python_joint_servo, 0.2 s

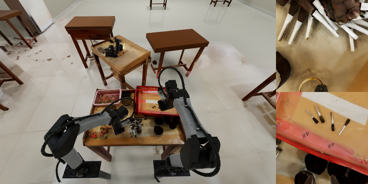R joints 3 83 77 -63 -6 -14, 321 -237 186, 34 12 -93, 31 -95 -1, 22. L joints -42 100 59 -45 3 24, 225 55 26, 2 -10 -99, -91 -41 2, 3. Camera -81 -69 816, 65 -1 -76, -1 -100 0
right.servo_j([0.044, 1.449, 1.337, -1.105, -0.103, -0.248])
right.gripper.move(0.022)
left.servo_j([-0.726, 1.740, 1.037, -0.785, 0.060, 0.416])
left.gripper.move(0.003)

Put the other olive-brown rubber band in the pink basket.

left.servo_j([-0.721, 1.691, 1.070, -0.847, 0.058, 0.415])
left.gripper.move(0.000)
